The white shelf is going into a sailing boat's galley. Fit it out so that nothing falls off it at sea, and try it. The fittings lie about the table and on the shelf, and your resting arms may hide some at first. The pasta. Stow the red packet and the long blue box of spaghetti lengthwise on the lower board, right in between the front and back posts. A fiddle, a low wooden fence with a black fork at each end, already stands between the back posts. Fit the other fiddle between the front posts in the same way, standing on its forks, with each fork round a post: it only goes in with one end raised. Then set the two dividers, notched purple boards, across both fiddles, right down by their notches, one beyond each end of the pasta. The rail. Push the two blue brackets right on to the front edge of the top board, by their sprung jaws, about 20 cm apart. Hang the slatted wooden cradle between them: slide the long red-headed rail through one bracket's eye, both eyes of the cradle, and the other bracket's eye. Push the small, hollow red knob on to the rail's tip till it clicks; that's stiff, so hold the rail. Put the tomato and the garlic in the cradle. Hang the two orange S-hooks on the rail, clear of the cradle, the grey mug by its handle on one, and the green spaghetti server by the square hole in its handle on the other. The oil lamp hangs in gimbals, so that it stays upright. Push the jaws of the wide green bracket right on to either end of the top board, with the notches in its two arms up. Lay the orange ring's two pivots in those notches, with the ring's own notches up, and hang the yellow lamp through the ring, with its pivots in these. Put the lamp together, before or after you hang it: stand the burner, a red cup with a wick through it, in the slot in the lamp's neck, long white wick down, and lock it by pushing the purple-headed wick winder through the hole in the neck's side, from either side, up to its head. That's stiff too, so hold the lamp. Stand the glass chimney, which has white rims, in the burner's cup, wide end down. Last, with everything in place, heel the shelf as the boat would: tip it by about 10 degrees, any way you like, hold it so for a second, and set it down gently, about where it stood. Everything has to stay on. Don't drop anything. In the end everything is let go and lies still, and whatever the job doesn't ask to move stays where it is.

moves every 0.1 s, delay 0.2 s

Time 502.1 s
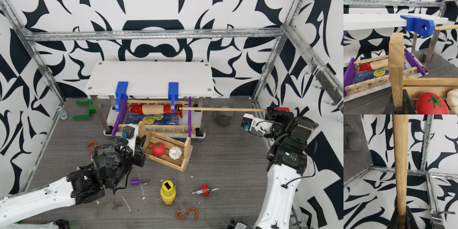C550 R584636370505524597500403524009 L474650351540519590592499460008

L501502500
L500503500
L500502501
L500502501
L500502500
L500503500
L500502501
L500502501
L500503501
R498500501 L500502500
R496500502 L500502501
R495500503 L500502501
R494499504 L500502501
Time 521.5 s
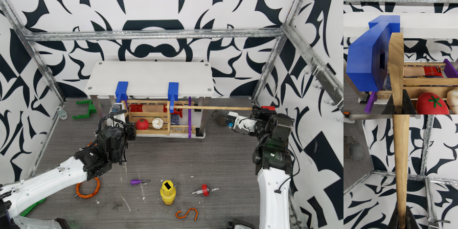C550 R572636372508525597500403525010 L454651375503521598600500497008

R488500501501495502500
R488500501501495502500
R488498502501495501500
R491497501501496501500
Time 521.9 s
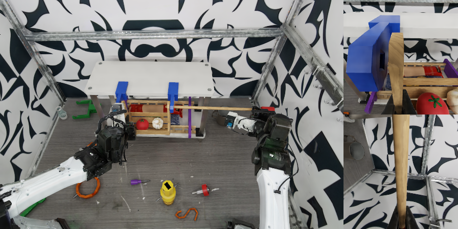C550 R571637372508525596501403525010 L454651375503521598600500497008

R493497501501497500500
R493497501501497500500
R494497501501497500500
R494497501501497500500
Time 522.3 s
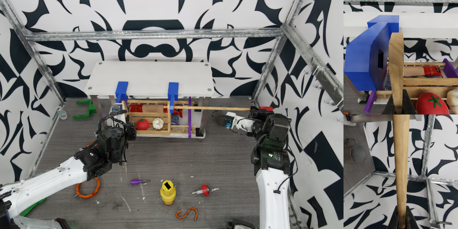C550 R570637372507525597501403525010 L455651375503521598600500497008

R495497501501497500500
R495497501501497500500
R495497501501497500500
R495497501501497500500
R495497501501497500500
R495497501
R495497501
R496497501
R497497501
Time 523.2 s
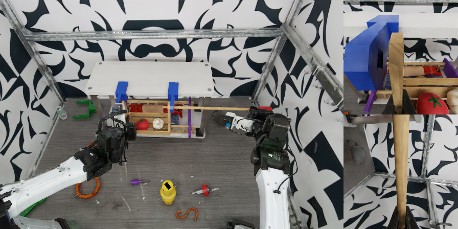C550 R569637372506525597501403525010 L455651375503521598600500496008

R497497501
R497497501
R497497501
R497497501
R497497500
R498497501
R498497500
R498497500
R498497500
R498497500
R498497500
R498497500
R499497500
R501498500
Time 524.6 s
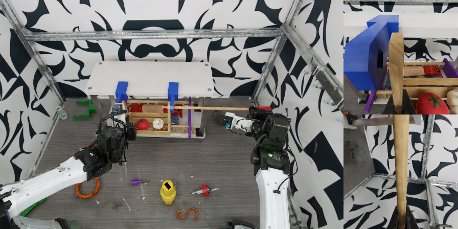C550 R568637372504525597501403525010 L455652375503522598600500496008

R501498500
R501498500
R497497500
R492497500
R489497500
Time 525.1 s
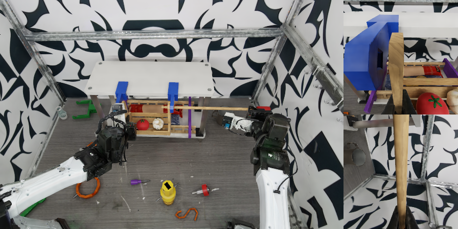C550 R567637372503525597501403525010 L455652375503522598600500496008

R491498499501504500500
R494500499500505500500
R495501499500506501500
R496503499499507501500
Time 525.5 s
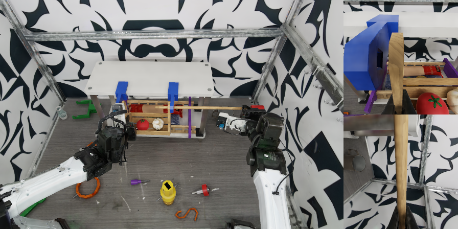C550 R561636373499524597499403524010 L455652375503522598600500496008

R496503499499507501500
R497504499499507502500
R498504499499508502500
R503505499499508502500
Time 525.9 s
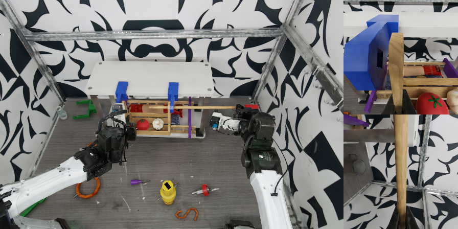C550 R555635373499523597498403523010 L455652375503522598600500496008

R504505499499508502500
R505505498499508502500
R503505499499507501500
R502505499499507501500
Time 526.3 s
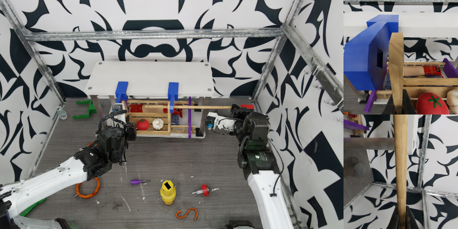C550 R552635373499523597498403523010 L455652375503522598600500496008

R502505499499507502500
R502505499499507502500
R505505500499507502500
R508505500499507502500
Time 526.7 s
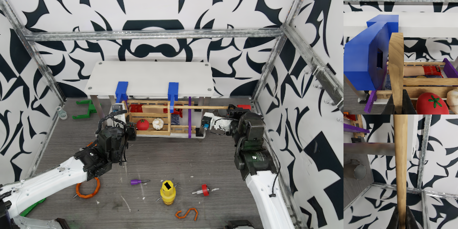C550 R549635372499523597498403523010 L455652375503522598600500496008

R510505500499507501500
R510505500499507501500
R510505500499507501500
R510505500499507501500
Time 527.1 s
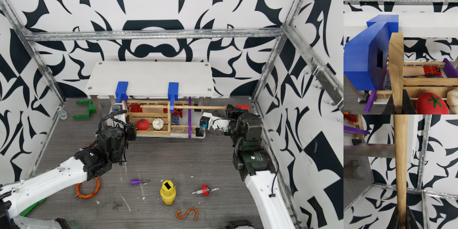C550 R549635372500523597498403523010 L455652375503522598600500496008

R510505500499506502500
R510505500499506502500
R511505500499506502500
R510505500499506501500
R510505500499506501500
R510505500499506501500
R511505500499506501500
R510505500499506501500
R510505500499506501500
R510505500499506501500
R507505500499506502500
R503505501499506502500
R499504501499506502500
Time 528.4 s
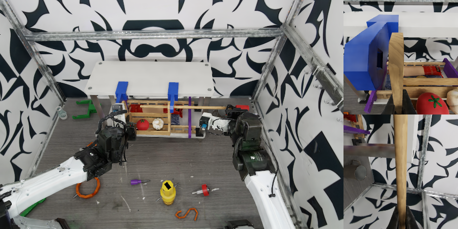C550 R549635372500524597499403524010 L455652375503522598600500496008

R497504501499506501500
R498504502499506501500
R498505503499505501500
R498505504499505501500
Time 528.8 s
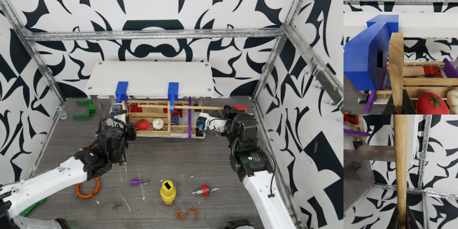C550 R545635372501523597499403524010 L455652375503522598600500496008

R496504504498505501500
R496504504499505501500
R496502504499505501500
R497501504499505501500
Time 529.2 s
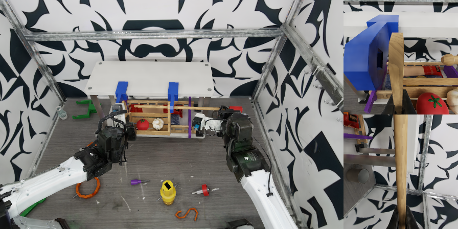C550 R542636372501525597500403525010 L455652375503522598600500496008

R496500505499505501500
R496499505500505500500
R496499504500504500500
R499499503500504500500
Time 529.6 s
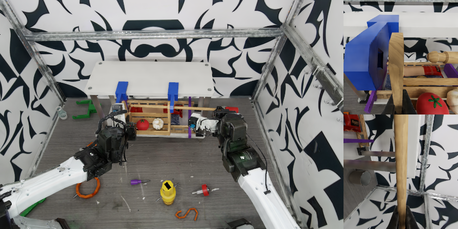C550 R539637372501525597501403525010 L455652375503522598600500497008

R498499504500504500500
R496499504500504500500
R496498505500503500500
R499498504500503499500
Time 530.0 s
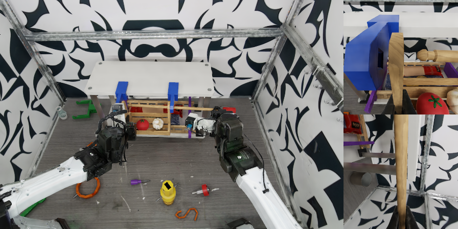C550 R537637372502525597502403525010 L454652375503522598600500497008

R502498504500503499500
R503498504500503499500
R503498504500503499500
R503498504500503499500
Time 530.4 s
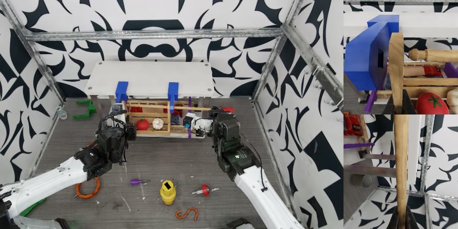C550 R536637372502526597502403525010 L454652375503522598600500497008

R503498504500503499500
R503498504500503499500
R503498504500503499500
R504498503500503499500
R505499501
R505499500
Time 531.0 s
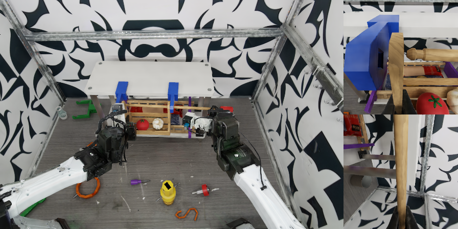C550 R535637373502526597502403526010 L454652375503522598600500497008

R505499500
R505499500
R505499500
R505499500
R504499500
R503500500
R502500500
R502500500
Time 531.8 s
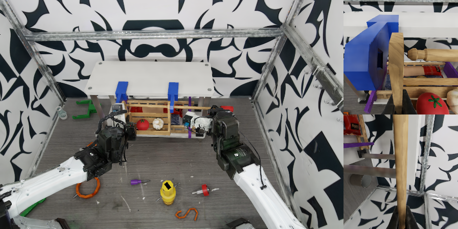C550 R536637373504526597502403526010 L455652375503522598600500496008

R502500500
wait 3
R499500501
R497500501
R495500501
R494500500
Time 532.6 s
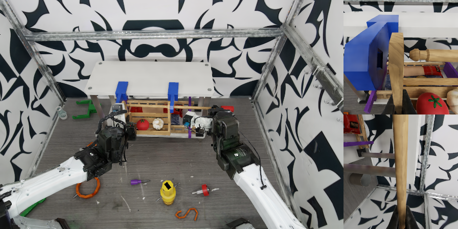C550 R536637373505526597501403525010 L455652375503522598600500496008

R492500500
R491501501
R490501501
R490501501
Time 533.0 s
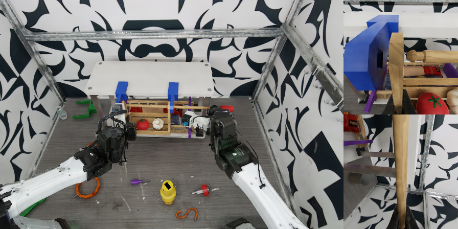C550 R535637373507525597501403525010 L455652375503522598600500496008

R489501500
R489500500
R492500500
R494500501
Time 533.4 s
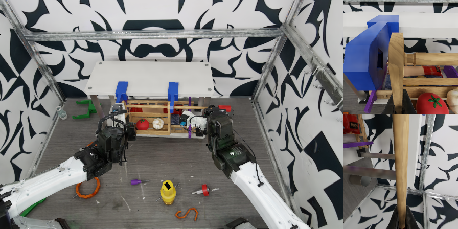C550 R533637373507525596500403525010 L455651375503521598600500497008

R495500500
R495500500
R495500500
R495500500
R495500500
R496500500
R497500500
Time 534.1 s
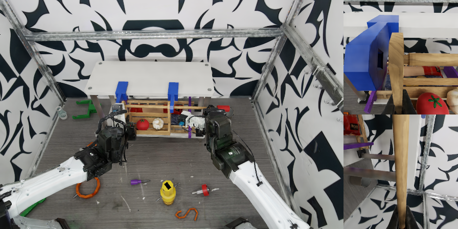C550 R532637374507526596501403526010 L455651375503521598600500497008

R497500500
R497500500
R497499500
R497500500
R497500500
R497500500
R497499500
R497499500
R497499500
R495499500
R493499500
R494499500
R496499500
R498499500
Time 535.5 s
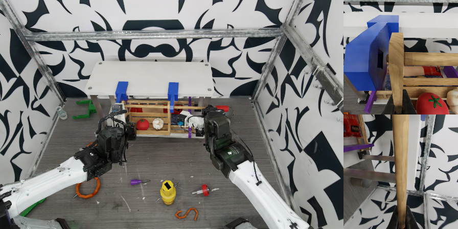C550 R531637374506526596501403526010 L455651375503521598600500497008

R498499500
R498499500
R498499500
R498499500
R498499500
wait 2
R499499500501499500540
R499499500501499500540
R501499500501500500534
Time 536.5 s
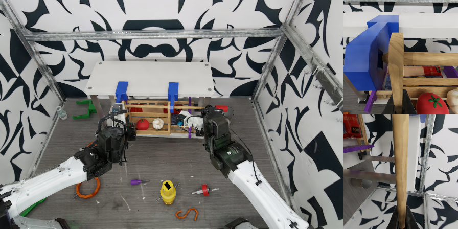C550 R531637374505526596501403526028 L455651375503521598600500497008

R502499500500500500513
R502499500500500500506
R503499500
R503501500
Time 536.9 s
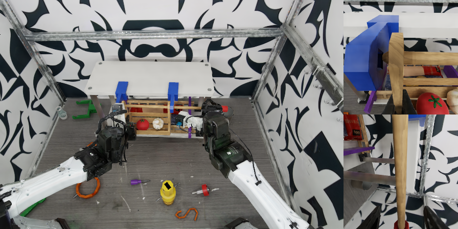C550 R530637374504526597502403526062 L455651375503521598600500497008

R504501500
R515502500
R526503500
R535503500
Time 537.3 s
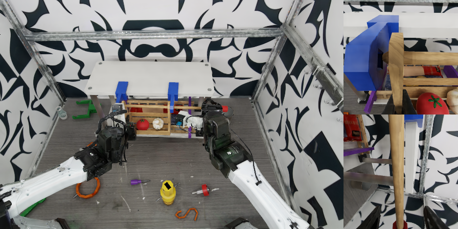C550 R529636374503526597502403526062 L455651375503521598600500497008

R538505498
R532509497499498497500
R526512498499497497500
R520512498499496497500
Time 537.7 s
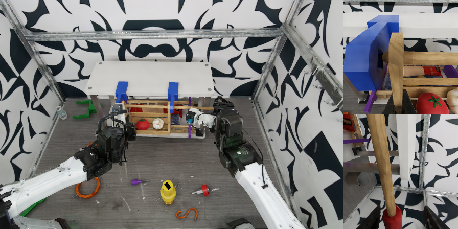C550 R542635374506524597505403524062 L455651375503521598600500497008

R512510498499496497500
R509507498499497497500
R509506498500498497500
R512506498
